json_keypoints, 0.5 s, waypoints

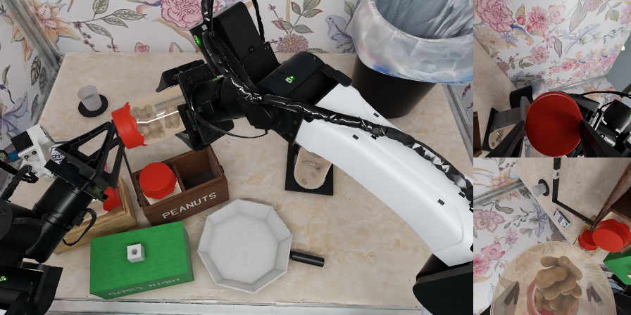R 332 117 294, 32 72 -61, -62 -33 -71, 72. L 283 206 286, 87 -47 14, -22 -13 97, 58. Camera 3 -1 710, 51 3 -86, 3 -100 -2
{"right": {"points": [294.2, 29.8, 366.9, 360.7, 131.9, 326.2, 304.1, 101.6, 260.9]}, "left": {"points": [178.4, 262.6, 270.2, 274.5, 201.2, 324.4, 291.8, 211.5, 248.6]}}

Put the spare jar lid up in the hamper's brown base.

{"right": {"points": [289.9, 34.0, 366.0, 349.0, 136.5, 321.0, 299.5, 107.8, 263.5]}, "left": {"points": [179.9, 259.2, 274.0, 278.1, 197.1, 309.6, 287.3, 202.4, 273.0]}}
